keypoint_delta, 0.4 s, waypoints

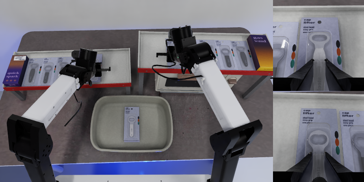R 163 618 513, 1 75 66, 100 0 -2, 18. L -196 720 513, -4 75 66, 100 1 4, 18. Camera 873, 0 88 48, 100 0 0

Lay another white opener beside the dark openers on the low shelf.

R503506496519498503483498504 L498512496480501500515501501
